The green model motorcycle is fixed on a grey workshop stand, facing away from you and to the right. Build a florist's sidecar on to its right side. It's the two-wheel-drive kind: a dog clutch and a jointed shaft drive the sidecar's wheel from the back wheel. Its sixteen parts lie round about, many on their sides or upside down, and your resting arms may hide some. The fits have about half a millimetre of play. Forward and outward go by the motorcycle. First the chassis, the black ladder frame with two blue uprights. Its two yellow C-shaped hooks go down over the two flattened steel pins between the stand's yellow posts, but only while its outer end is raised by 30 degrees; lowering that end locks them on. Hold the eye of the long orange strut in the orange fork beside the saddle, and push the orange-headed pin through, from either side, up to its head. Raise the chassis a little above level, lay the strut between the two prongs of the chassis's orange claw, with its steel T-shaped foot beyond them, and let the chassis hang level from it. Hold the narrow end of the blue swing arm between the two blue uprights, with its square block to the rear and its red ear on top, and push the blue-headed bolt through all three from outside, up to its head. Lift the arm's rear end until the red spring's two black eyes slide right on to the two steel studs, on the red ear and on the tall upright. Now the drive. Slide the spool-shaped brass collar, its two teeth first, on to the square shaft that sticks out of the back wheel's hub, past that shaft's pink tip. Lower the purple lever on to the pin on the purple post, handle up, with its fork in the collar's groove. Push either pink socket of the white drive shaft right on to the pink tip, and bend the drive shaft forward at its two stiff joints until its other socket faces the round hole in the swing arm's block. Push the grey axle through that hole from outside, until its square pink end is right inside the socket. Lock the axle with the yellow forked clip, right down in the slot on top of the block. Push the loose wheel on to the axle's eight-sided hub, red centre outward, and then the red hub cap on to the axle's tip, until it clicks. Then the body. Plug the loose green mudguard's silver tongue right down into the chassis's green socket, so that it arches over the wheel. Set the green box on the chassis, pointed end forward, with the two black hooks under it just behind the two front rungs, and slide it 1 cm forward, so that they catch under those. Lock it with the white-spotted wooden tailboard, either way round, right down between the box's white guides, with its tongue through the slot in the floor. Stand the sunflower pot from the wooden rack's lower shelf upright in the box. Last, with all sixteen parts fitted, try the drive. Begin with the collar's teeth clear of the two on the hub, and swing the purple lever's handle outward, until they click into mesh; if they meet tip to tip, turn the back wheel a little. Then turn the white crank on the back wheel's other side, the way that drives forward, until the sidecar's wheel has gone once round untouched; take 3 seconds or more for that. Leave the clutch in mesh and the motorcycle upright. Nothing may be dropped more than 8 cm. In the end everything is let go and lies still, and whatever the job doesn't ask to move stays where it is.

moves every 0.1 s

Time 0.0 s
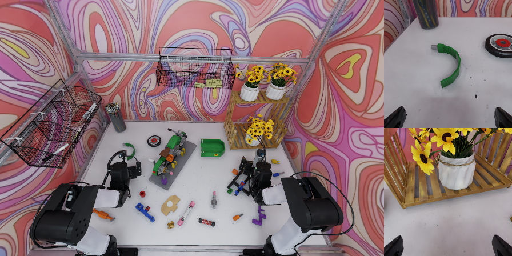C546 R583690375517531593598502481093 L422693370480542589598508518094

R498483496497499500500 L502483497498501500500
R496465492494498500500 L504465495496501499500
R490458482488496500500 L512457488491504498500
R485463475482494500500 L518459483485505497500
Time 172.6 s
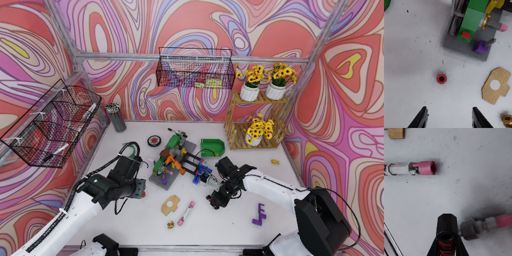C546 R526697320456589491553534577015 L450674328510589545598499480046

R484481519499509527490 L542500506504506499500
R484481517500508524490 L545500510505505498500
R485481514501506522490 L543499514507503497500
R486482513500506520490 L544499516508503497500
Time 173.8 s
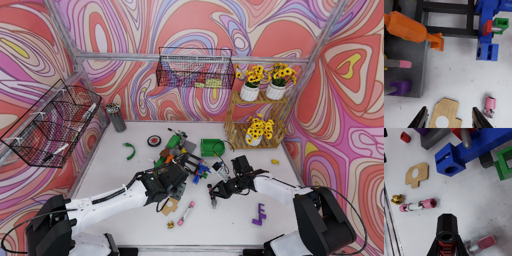C546 R524694330425566502553557563015 L488684334521584549591501459046

R491483513501505517490 L549503518508506496500
R492484513500505517490 L549505519507506497500
R492484514500505517490 L546507518507505497500
R492484516500506518490 L533502513506504498500
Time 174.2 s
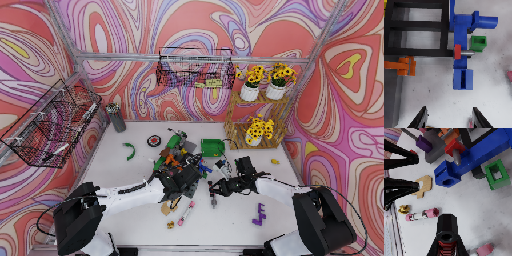C546 R524692334418557508550565558015 L502689339526582551589501454046

R493484516500507519490 L521497508505503498500
R493483518500507520490 L512492504504502498500
R493481520500508521490 L509492503503502499500
R493480521501508521490 L507494502503501499500
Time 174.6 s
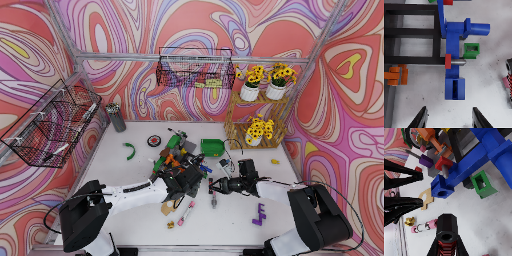C546 R524692337412545514546573550015 L505689340527581552588500453046

R493478520502507522490 L507495502
R493477520502507521490 L506496501
R493475521503507521490 L504498500
R494473520505506519490
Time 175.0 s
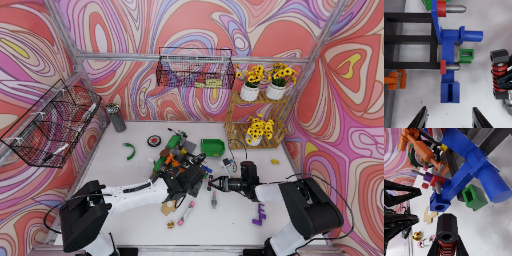C546 R523692342408533522539582542015 L506687341529579554588501452046

R495471518506505518490 L500502500
R496471516507504516490 L499502500
R496473513507503515490
R497477511506503513490
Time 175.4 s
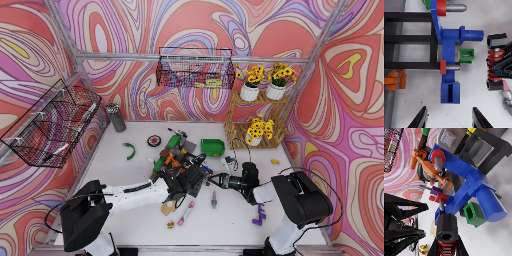C546 R523689346407522529532586540015 L506688341528579554588501452046

R497479510506503512490
R497479509505503512490
R498479510505504512490
R498481510505504511490
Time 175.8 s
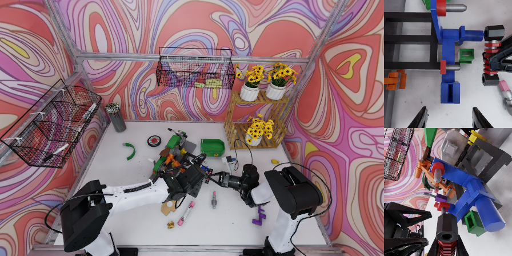C546 R522689348406515532527589538015 L506688341528579554588501452046

R499481511505505510490
R497482511505503508490
R496482511506502506490
R494483511506500504490
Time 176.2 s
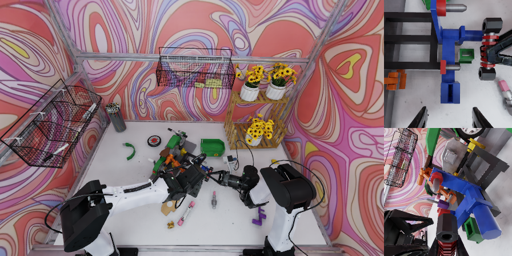C546 R522688351407510535524591535015 L506688341528579554588501452046

R493484512507499503490
R491485512507499503490
R492489509505499502490
R493491505504499502490
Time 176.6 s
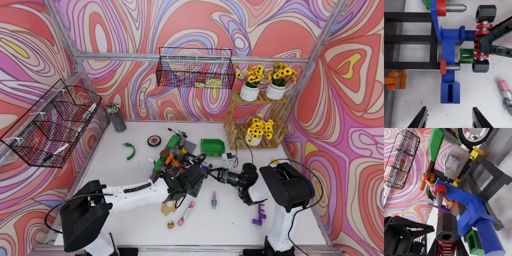C546 R521686353407509536523590537015 L506688341528579554588501452046

R495491504504499502490
R495491503504499502490
R495490503504499502490
R495490503504499502490
R495490503504499502490
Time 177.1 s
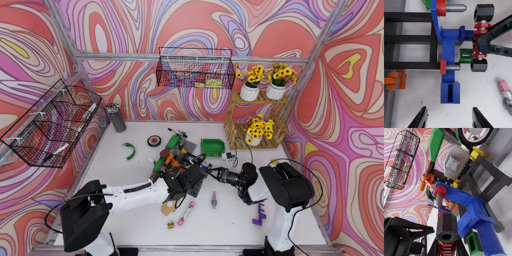C546 R521686354407509535523590538015 L506688341528579554588501452046

R496491502504499502490
R498493501503499502490
R499495500
R500497500
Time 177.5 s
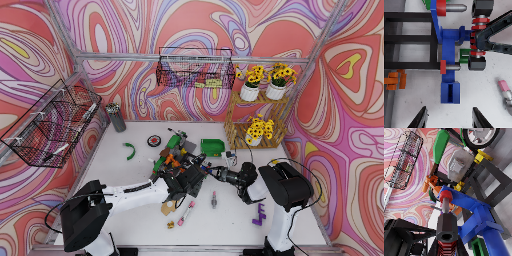C546 R520684354407507535521589540015 L506688341528579554588501452046

R500498500
hold
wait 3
L505505504500501500500
L508509508
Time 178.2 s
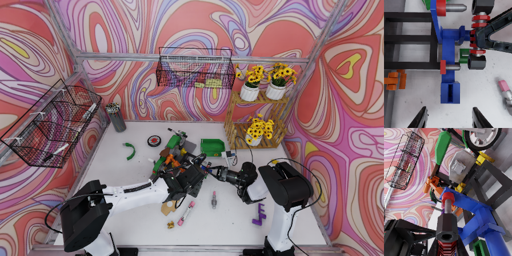C546 R520684355407506535521589541015 L506688341528579554588501452046

L509510508
L510509510
L510506511
L510504512502501497500
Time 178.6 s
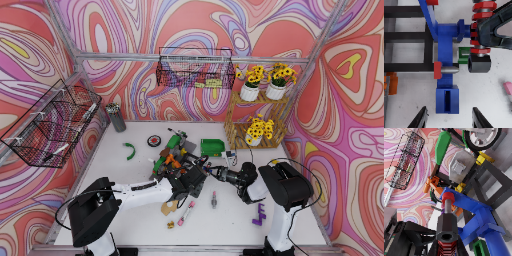C546 R520684355407506535521589541015 L508692342527580553587503451046

L508504512501501497500
L506505511
L505506510500500499500
L504507508
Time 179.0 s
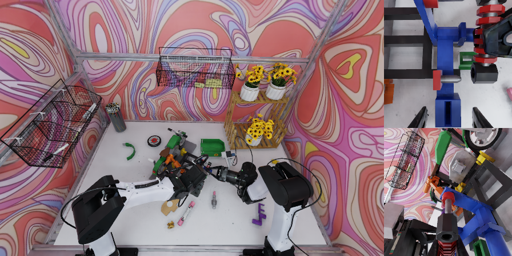C546 R520684355407506535521589541015 L508694344528580553587502451046

L504506507
L504502506
L504500506
L503500506
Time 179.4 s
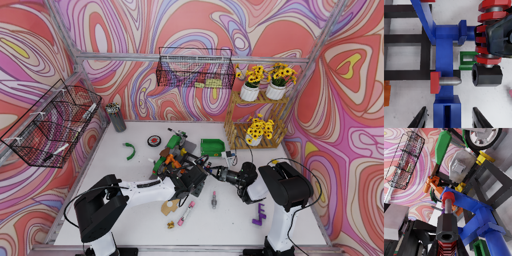C546 R520684355407506535521589541015 L509695344528580553587502451046

L503500505
L503500505
L502500504
L502499503
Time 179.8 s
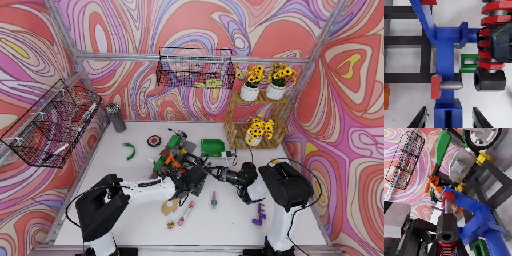C546 R520684355407506535521589541015 L509696345528580553587502451046

L502498502
L501499501
hold
hold
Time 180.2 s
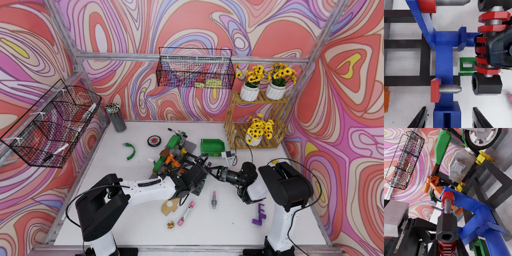C546 R520684355407506535521589540015 L510695345529580553587501451046

L499501500499500501495
L499501500499500501495
L499501499500500501495
L498501499499500501494
